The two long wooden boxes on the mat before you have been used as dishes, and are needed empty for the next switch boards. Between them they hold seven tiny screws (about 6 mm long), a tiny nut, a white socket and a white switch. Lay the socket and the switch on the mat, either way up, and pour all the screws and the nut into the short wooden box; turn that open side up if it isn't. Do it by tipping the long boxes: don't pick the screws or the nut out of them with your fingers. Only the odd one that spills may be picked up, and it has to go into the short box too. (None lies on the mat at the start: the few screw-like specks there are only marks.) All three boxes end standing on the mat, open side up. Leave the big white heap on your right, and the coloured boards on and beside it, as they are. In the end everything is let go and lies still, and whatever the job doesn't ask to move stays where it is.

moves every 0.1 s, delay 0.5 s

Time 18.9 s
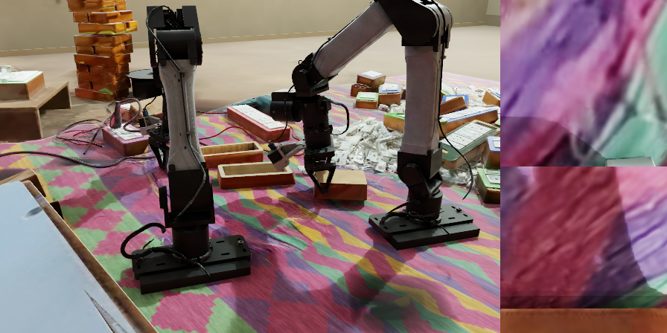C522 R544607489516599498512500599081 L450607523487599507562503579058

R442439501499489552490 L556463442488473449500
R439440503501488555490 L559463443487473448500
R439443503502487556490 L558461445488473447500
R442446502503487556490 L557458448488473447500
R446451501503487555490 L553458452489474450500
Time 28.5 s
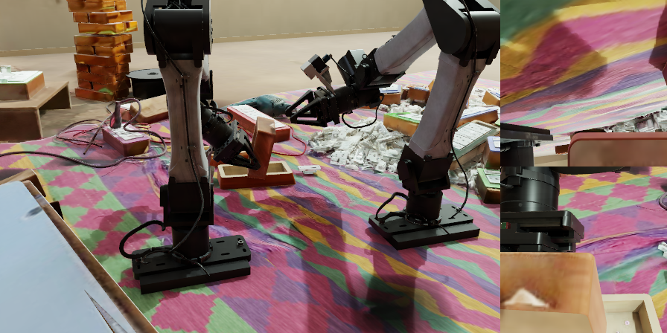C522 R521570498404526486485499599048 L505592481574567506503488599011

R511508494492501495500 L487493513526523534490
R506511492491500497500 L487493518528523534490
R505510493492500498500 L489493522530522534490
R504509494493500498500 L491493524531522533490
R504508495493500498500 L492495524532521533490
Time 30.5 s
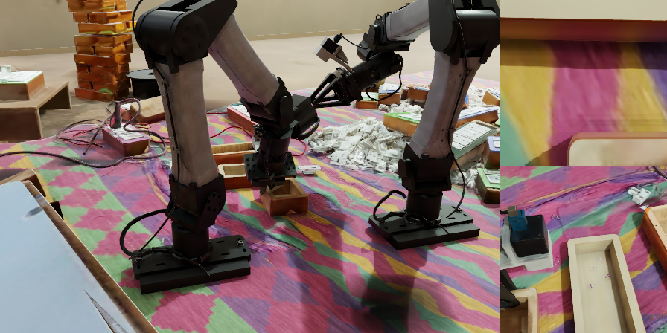C522 R536564504412547495494501600040 L509607479488589545598503519011

L501507506504499499490
L501507506504499499490
L501506506504499499490
L501507506504499498490
L501507506504499498490
L501503503502499499490
L501500500500500500490
L500500500500500500529
L500501500500500500529
L499500501500500500522
L497498503
L496498504503499502500
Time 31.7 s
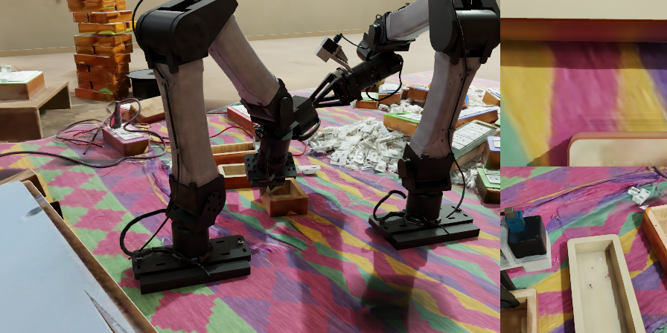C522 R536564504412547495494501600040 L509607479488588546598504518011

L495497504503499503500
L491491496501498505500
L487485488499497507500
L492468479498500506500
L501450475499504504500
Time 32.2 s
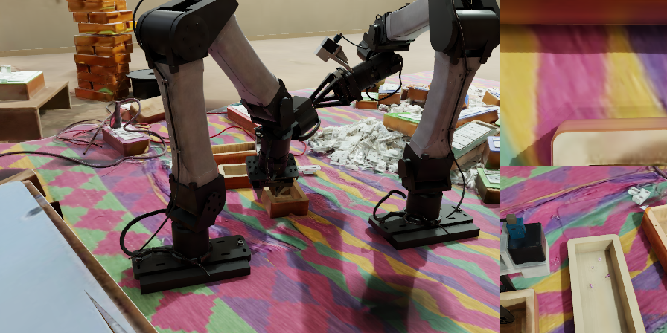C522 R536564504412547495494501600040 L511608478492590543599501517038

L504450495495516501500
L497462513488525501500
L486482529481531502500
L484492535478537501500
L487497539478543496500
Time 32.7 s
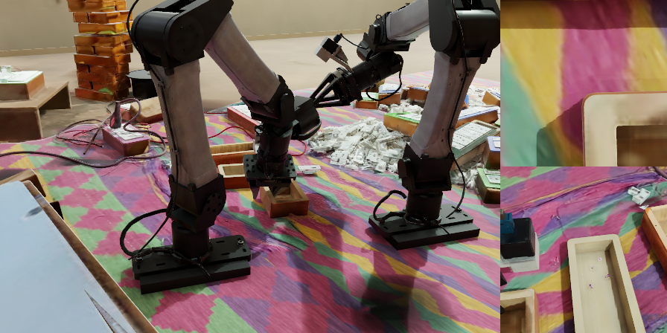C522 R536564504412547495494501600040 L509605473488591540599506515038

L489496541480547490500
L490493545485549483500
L491492547489550478500
L491490549497550473500
L491489550502548469500
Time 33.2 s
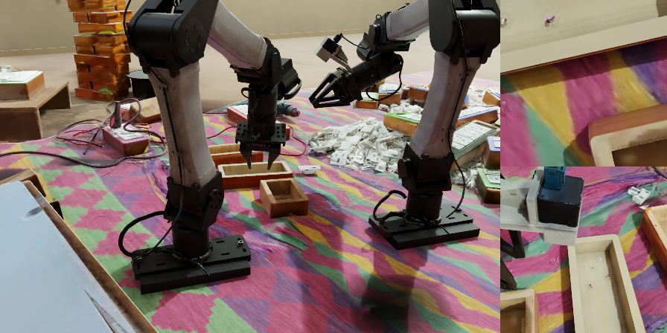C522 R536564504412547495494501600040 L505593484497596528599506490038

L490487552511545466500
L491486554517542464500
L491486553525537465500
L491485553530533465500
L491485548533527469500
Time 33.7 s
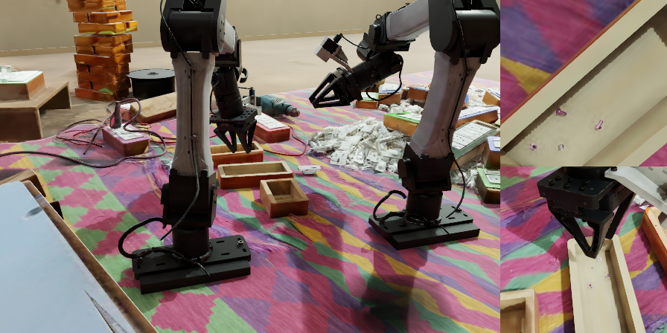C522 R536564504412547495494501600040 L496593506519598509585488449038

L490485547534522471500
L493488533525515478500
L496490523517509483500
L502491508508505487500
L505490500503503490500
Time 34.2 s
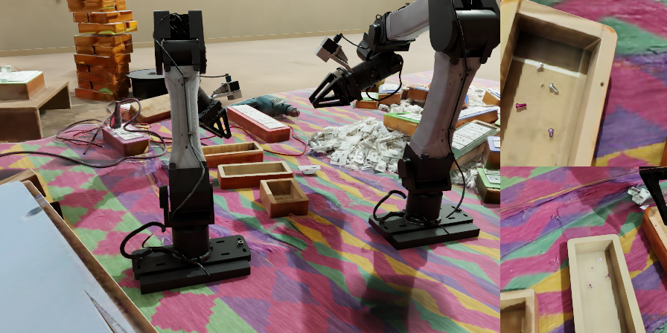C522 R536564504412547495494501600040 L484593536558580514543484411038

L505491497500502491500
L504493497499501492500
L504494497499500493500
L503496497498500493500
L502497497498499494500
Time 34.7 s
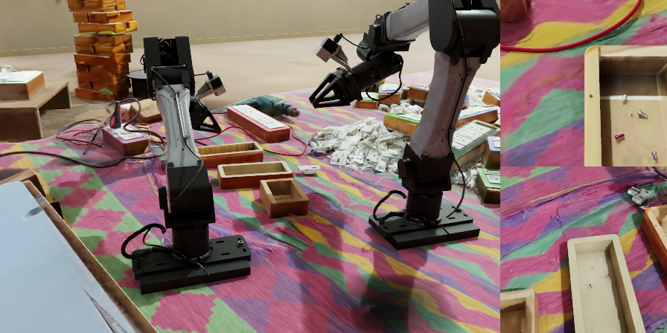C522 R536564504412547495494501600040 L478593548573564524528504404038

L501499498498499495500
L501499499499499497500
hold
L501502499
L501502499
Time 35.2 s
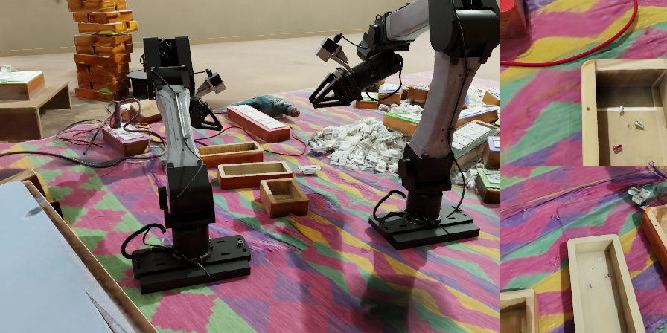C522 R536564504412547495494501600040 L479591548576561524526505404038

L500503499
L500503498
L500502499
hold
L499498502
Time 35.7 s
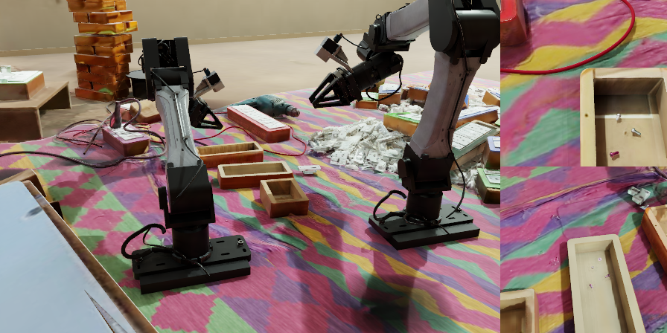C522 R536564504412547495494501600040 L480590548578558524527504404038

L499498502
L499498502
L499498502
L499498502
L499498502
L500498502
L499498502
L499498502
L500505505503500502500
L501512509504500502500
L504524508504500502500
L507535505
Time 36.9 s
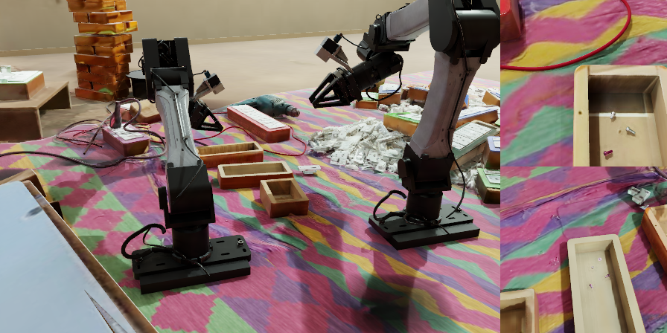C522 R536564504412547495494501600040 L480591547578558523527501404038

L507537501499501501500
L504530501
L505527500
L505530496497501500500
L505525496496501500500
L505520497497501500500
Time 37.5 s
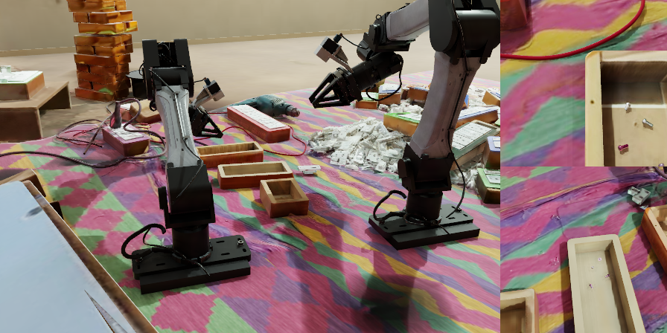C522 R536564504412547495494501600040 L479596549577558525528504404038

L505516497497501501500
L505513497
L506512496497501500500
L506511496497501500500
L506510496497501500461
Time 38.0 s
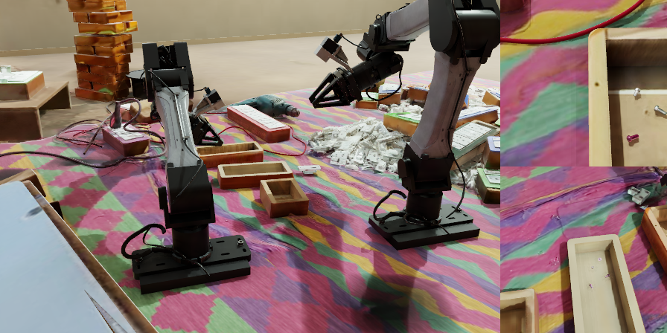C522 R536564504412547495494501600040 L479603549577558526529505404038

L505510496497501500461
L505510496497501501483
L505510496497501500490
L505510496497501500490
L505509496497501500490
